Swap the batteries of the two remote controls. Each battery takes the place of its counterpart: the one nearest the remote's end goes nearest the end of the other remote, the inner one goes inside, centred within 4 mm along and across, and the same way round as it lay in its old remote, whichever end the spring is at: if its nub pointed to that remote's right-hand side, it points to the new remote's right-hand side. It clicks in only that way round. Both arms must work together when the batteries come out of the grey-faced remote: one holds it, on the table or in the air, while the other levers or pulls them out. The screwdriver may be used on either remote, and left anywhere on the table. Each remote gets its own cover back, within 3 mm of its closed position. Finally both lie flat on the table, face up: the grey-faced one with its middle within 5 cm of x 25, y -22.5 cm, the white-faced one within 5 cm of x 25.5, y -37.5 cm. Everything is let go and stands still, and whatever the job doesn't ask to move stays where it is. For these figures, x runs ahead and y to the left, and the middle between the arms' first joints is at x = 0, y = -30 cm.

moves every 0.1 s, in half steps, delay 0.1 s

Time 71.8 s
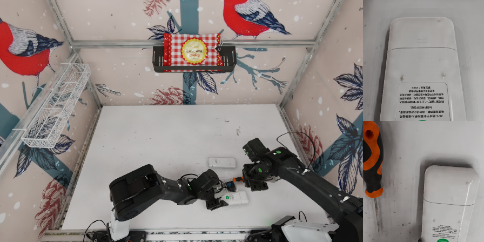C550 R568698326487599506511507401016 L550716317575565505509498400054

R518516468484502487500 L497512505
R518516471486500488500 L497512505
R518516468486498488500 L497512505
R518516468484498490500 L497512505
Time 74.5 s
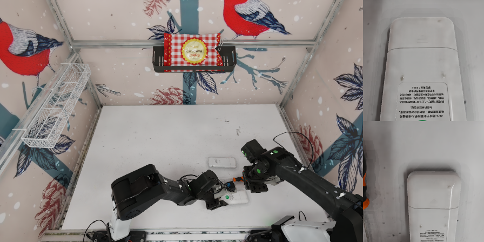C550 R570700323491600500510501400016 L550718318577564507510499400054

R505502493 L493528498
R505502496 L492532496497498505490
R505502496 L489536496496498508490
R503502498 L488540494495498509490
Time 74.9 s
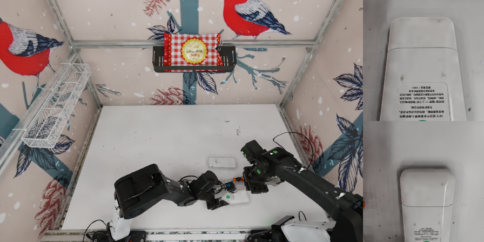C550 R570700323492600500510501400016 L552719319578562508509501400054

R503502498 L484544492494498512490
R505502496 L483548491494498512490
R503502498 L500500500500500500490
R502502496 L500500500
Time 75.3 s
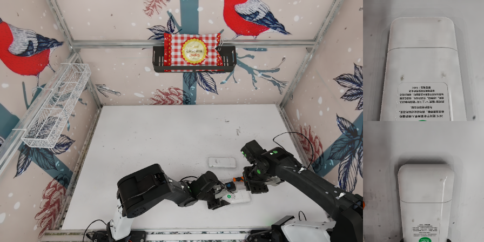C550 R570700323492600500510501400016 L553719320580560508509502400054

R503502498
R503500498
R508526497498498494500
R512550496498498488500
R510548497500498490500
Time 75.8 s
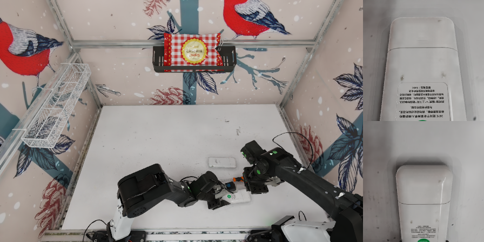C550 R571703321494600498510498401016 L553719320580560508509502400054

R505546506504500492500
R502540516509500495500
R501536514509500495500
R500532513508500497500
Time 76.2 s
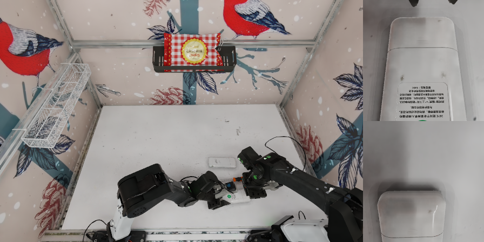C550 R572711320499600497511497401016 L553719320580560508509502400054

R497526515507500499500
R498520514
R499520511
R499518508
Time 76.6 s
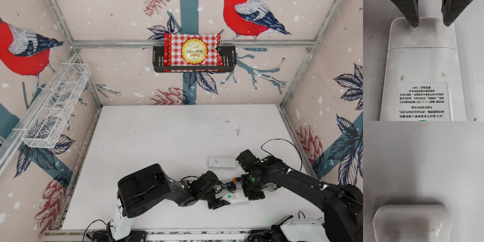C550 R572714321499600498511498401016 L553719320580560508509501400054

R501520507 L496502498
R504518502499502498500
R506516501498502497500
R507514499496502495500
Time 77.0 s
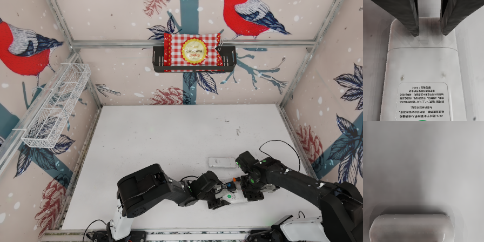C550 R572717320500600497511497401016 L553719320579560508509501400054

R507510499
R507508499
R507508499
R507508499
R507508499
R507508499
R507508499
R507508499
R513512500498500494500
R520516499497500492500
R527516499497500490500
R534516498497500490500
R534516498497500490500
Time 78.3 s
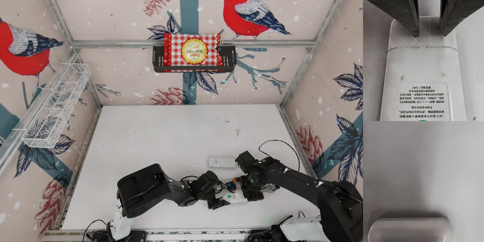C550 R573717321500600497511497401016 L553719320579560508509501400054

R537516499497500490500
R537514499498498488500
R537514499498500488500
R541512501500500490500
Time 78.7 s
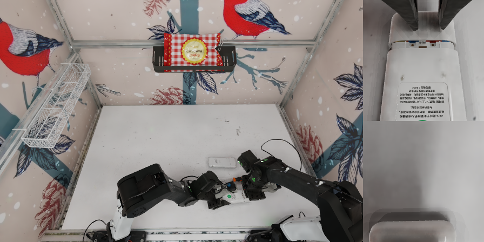C550 R574717321499600496511496401016 L553719320579560508509501400054

R542510502501500492500
R542508502504498492500
R533508500503496490500
R524510499501496492500
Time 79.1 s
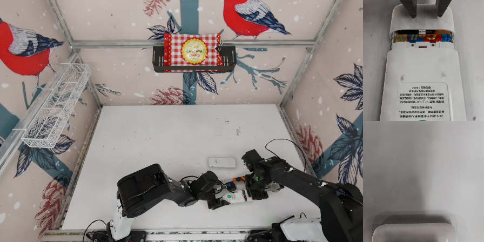C550 R577717322499600497509497400016 L553719320579560508509501400054

R519508498499498493500
R516508498499498493500
R513508497
R513508497
